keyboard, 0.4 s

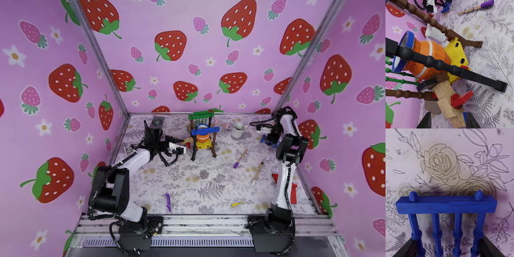R 512 859 605, 0 100 0, 55 0 84, 61. L -66 718 484, 80 45 40, -9 75 -66, 36. Camera 882, -1 77 64, 100 1 0

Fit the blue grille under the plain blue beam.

R> a13 r22 s21 i1 q1 l1 x40
